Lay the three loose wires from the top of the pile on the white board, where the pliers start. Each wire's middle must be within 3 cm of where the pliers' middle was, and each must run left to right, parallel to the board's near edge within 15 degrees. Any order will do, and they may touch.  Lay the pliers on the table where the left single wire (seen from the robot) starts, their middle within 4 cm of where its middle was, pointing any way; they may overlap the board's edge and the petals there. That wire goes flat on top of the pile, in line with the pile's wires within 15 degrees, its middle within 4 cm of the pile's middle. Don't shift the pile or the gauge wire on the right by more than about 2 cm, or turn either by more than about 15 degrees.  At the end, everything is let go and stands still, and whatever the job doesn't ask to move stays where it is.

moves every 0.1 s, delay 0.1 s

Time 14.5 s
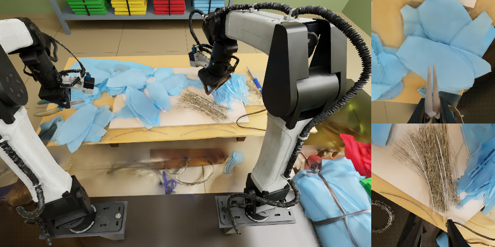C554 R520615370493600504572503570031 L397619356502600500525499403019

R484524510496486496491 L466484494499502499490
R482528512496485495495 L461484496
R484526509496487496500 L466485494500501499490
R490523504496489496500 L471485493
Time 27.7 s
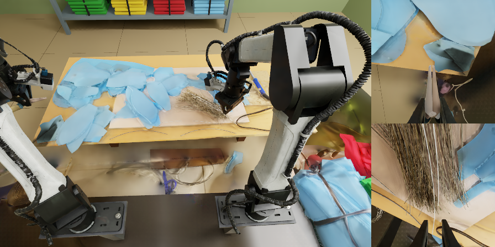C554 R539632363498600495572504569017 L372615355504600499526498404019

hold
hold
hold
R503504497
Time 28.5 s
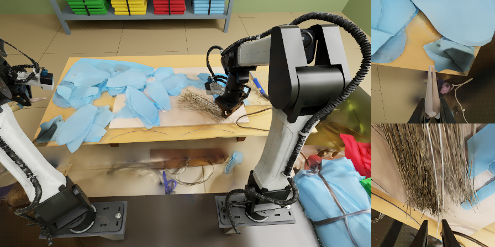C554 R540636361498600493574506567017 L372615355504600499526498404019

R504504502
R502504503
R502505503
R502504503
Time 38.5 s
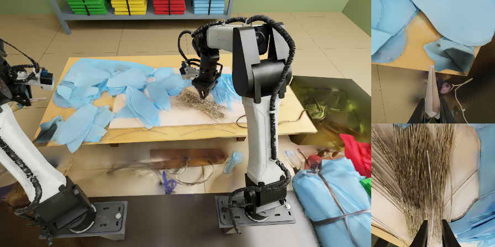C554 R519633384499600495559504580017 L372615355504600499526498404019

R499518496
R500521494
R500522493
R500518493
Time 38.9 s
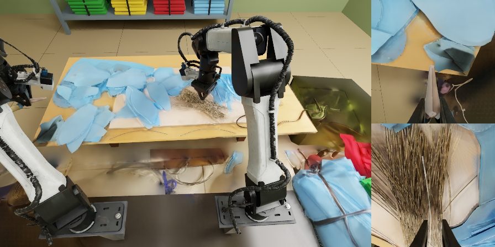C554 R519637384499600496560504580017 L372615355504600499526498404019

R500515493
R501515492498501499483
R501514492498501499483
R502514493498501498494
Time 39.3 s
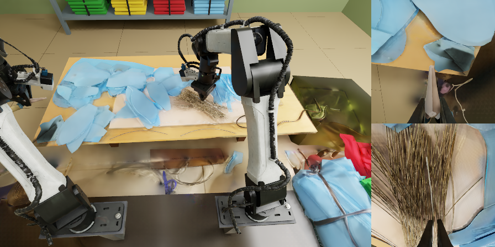C554 R518637384498600495560505580001 L372615355504600499526498404019

R503514493
R503497493
R503479493
R499464489498493498500
R494450486499484498500
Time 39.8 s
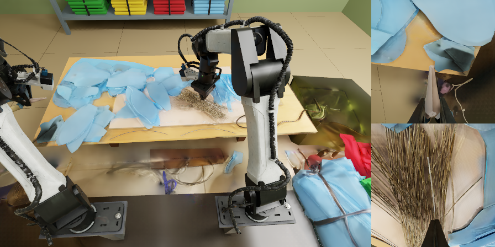C554 R518636384498600495560505580001 L372615355504600499526498404019

R486454475499478499500
R477461463500474499500
R478468462500477499500
R478476459499477498500
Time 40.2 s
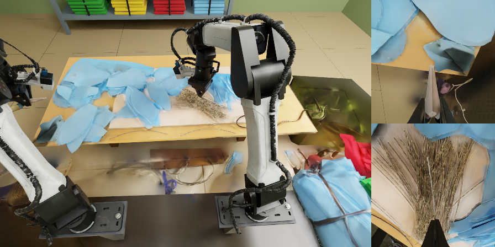C554 R512628378499600495544505590001 L372615355504600499526498404019

R479482460500477498500
R483485464500480498500
R479486465501478499500
R477486469503477501500
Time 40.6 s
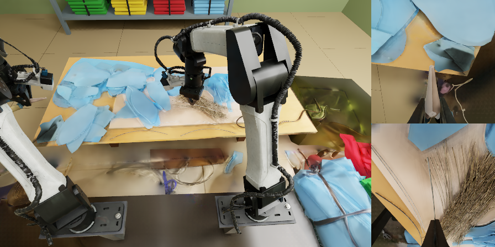C554 R504628367502600491526508596001 L372615355504600499526498404019

R482487474504480501500
R487496482504480501500
R492502491504481502500
R496507495504482502500
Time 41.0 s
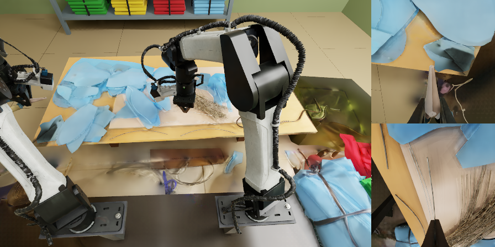C554 R499631360503600491509509599001 L372615355504600499526498404019

R496502497504485501500
R495501498504488501500
R495500499504491501500
R498503497503493500500
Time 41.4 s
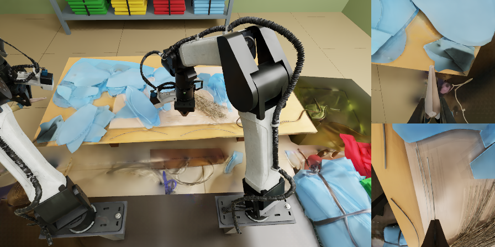C554 R498635360502600493499507600001 L372615355504600499526498404019

R499503497502494500500
R499503498502495500500
R499503497501495500500
R500505496501495499500
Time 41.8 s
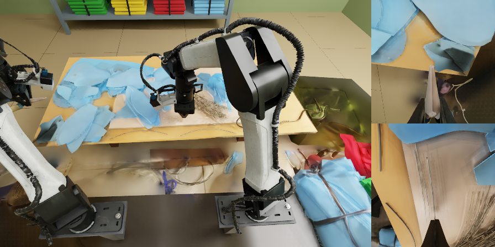C554 R498637360501600495497505600001 L372615355504600499526498404019

R500504496500495499500
R501503496500496498500
R501501496500496498500
R501501495499496498500
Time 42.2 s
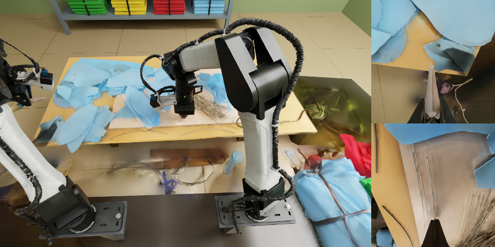C554 R498638361501600496496504600001 L372615355504600499526498404019

R501501494499496498500
R502501494499497498500
R502501494499497498500
R501500495
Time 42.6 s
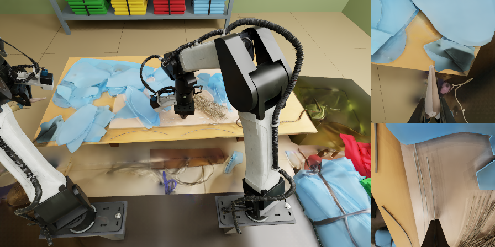C554 R498638360502600495494505600001 L372615355504600499526498404019

R501499497
R501498498
R502498498
R502498498
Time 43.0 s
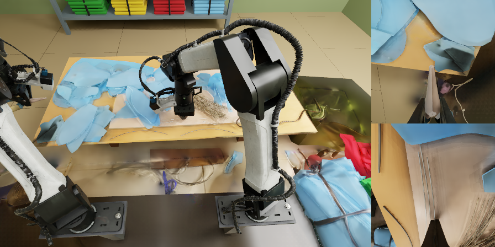C554 R498638359502600495493505600001 L372615355504600499526498404019

R502498498
R501498498
R501498498
R501498498
R501498499
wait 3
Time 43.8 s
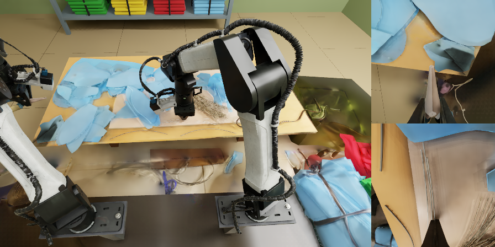C554 R498639359503600494493506600001 L372615355504600499526498404019

hold
hold
R499499501501500501516
R500499501501500500516
R500499501501500500512
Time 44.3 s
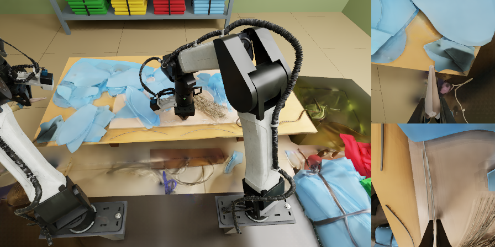C554 R498639359503600494493506600015 L372615355504600499526498404019

R499498502
R499498501
R499498501
R499482501
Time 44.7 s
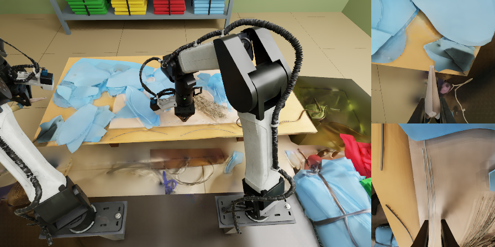C554 R498639359503600494493506600015 L372615355504600499526498404019

R499466501
R486454498501498501500
R472447497501495502500
R461462491500493501500
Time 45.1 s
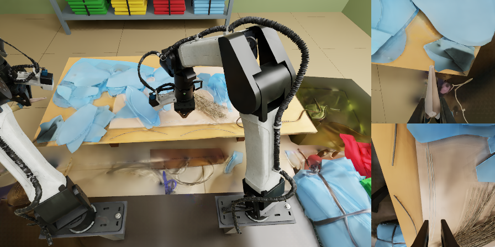C554 R495629359503600497490504599015 L372615355504600499526498404019

R459480484498494500500
R461496482497496498500
R461506484496497497500
R459511487496498497500
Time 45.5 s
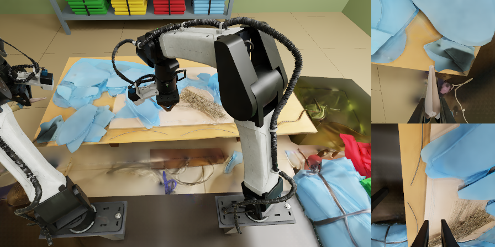C554 R481621355501600499480501598015 L372615355504600499526498404019

R458511488496498497500
R458509488497498498500
R458508489497498498500
R459509488497497498500
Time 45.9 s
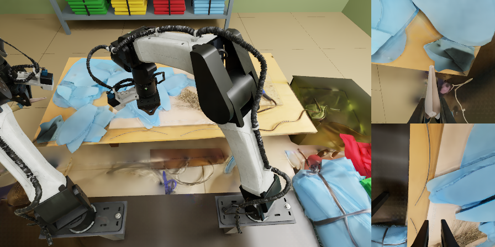C554 R466621351501600499474502597015 L372615355504600499526498404019

R459511487497497497500
R460512486496497497500
R460513485496497496500
R465521486496497496500
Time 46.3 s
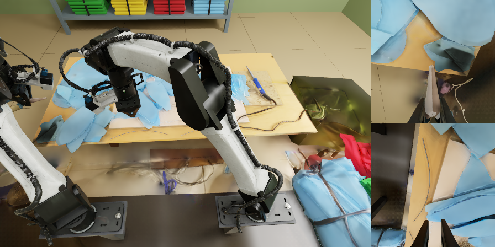C554 R451620348500600500468500595015 L372615355504600499526498404019

R473528487496497496500
R482533487496498495500
R488529492497499496500
R492528496497500497500
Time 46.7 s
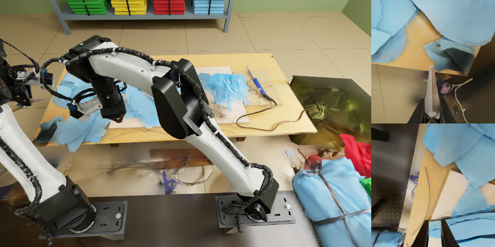C554 R443625345502600498464502593015 L372615355504600499526498404019

R496526498498500498500
R497527500
R497529500
R494526502499499500500
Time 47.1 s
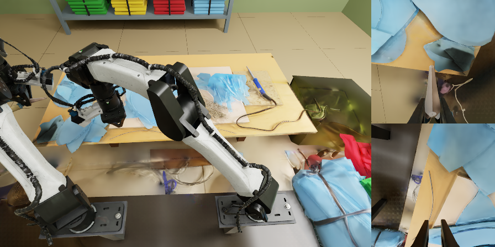C554 R444630344505600496463505593015 L372615355504600499526498404019

R492522503
R492522503
R493524502
R493521502
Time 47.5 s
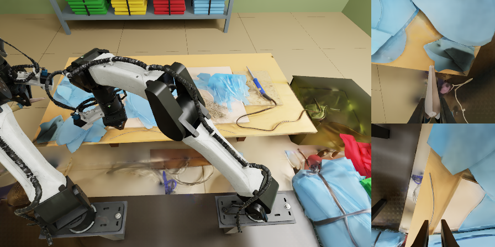C554 R444633344506600496464506593015 L372615355504600499526498404019

R492516503
R493515502
R494515502
R494515502
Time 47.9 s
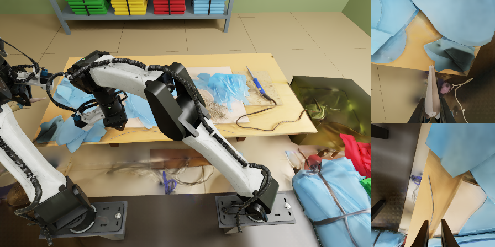C554 R443634344505600497463505593015 L372615355504600499526498404019

R494513502
R495513501
R497512500
R498509500
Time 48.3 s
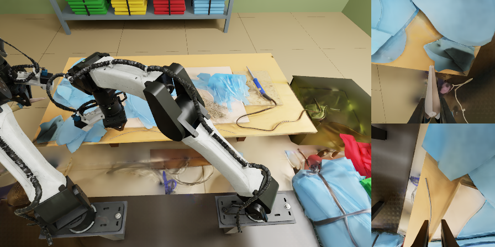C554 R442636345504600497463504593015 L372615355504600499526498404019

R499505499
hold
hold
hold
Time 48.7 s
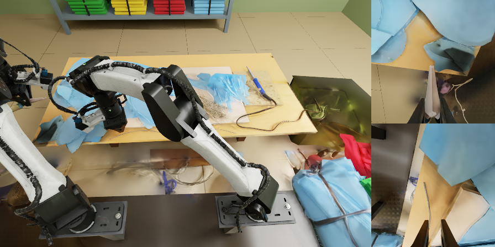C554 R442637345504600497463504593015 L372615355504600499526498404019

hold
hold
R501502497499499500500
R501504496500498500500
R501506495500497499500
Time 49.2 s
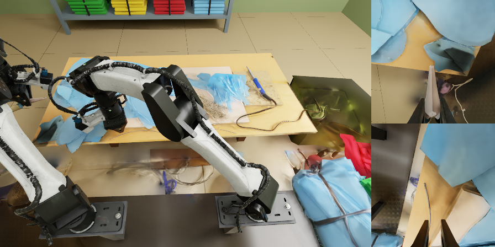C554 R443639344505600496462506593015 L372615355504600499526498404019

R500504495501497500500
R497498497501497502500
R498497498
R497491501502499502500
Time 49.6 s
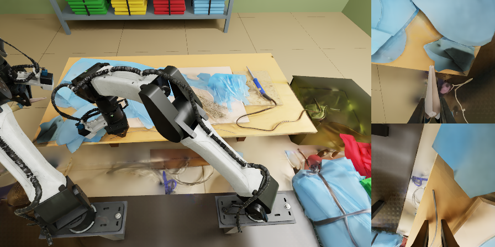C554 R443642342507600495460507591015 L372615355504600499526498404019

R497492501
R497491501
R497492501
R498492501
R498492501
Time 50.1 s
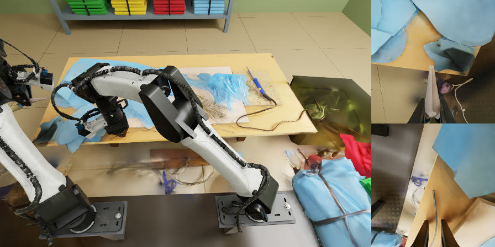C554 R443642342506600495460507591015 L372615355504600499526498404019

R499492501
R499492501
R500492501
R501493502
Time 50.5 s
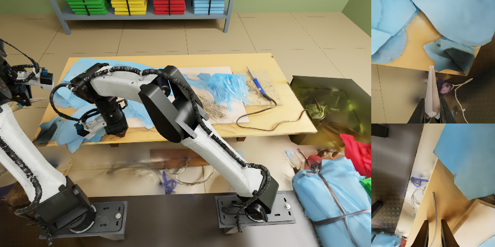C554 R442641342505600496459506591015 L372615355504600499526498404019

R501496501
R502499501
R502501501
R502501501
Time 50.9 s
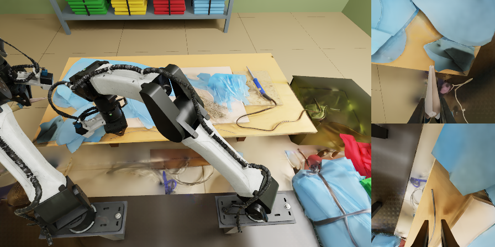C554 R442640342504600497459505591015 L372615355504600499526498404019

R502501501
R502501500
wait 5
R501505501
R501509501499499500500
R501512501
R501516501
R500518502
R498519503
R496517504
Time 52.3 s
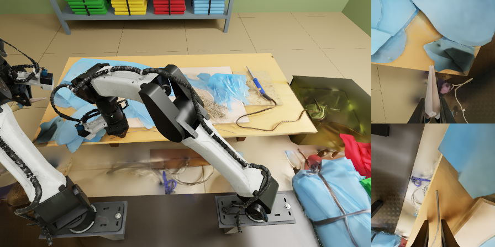C554 R443642342506600496459506591015 L372615355504600499526498404019

R496517504
R497517503501499501485
R498516503500499500485
R499516502
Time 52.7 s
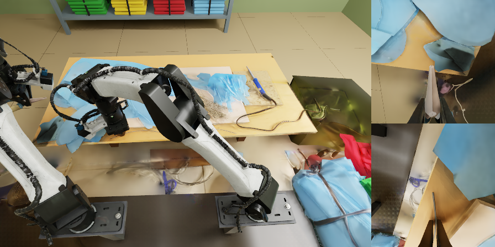C554 R442642343504600497458504591001 L372615355504600499526498404019

R500516501
R500501501
R500486500
R499481500
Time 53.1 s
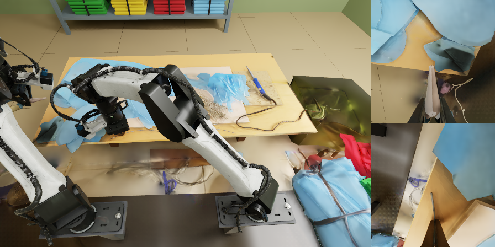C554 R442641343504600498458504591001 L372615355504600499526498404019

R501470499
R505466496498500497500
R508476495497500496500
R519481500496505495500
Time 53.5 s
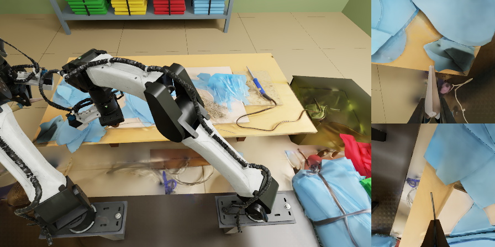C554 R439627344499600501458499591001 L372615355504600499526498404019

R530485505495510494500
R530484508496511495500
R535485516497514497500 L515502498501501501490
R539485519498514499500 L530503497503502501490
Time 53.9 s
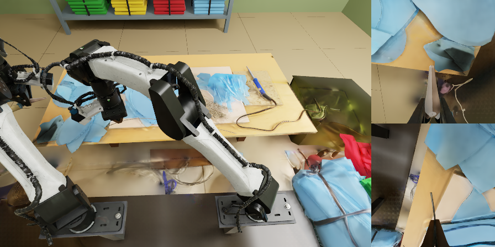C554 R446627347504600497464504593001 L372616354504600499526498404019

R541484521499515500500 L541503495505503502490
R536483527501515503500 L545497503508504504490
R531484530503515505500 L544495508511503505490
R531487530503515505500 L542498509511502505490
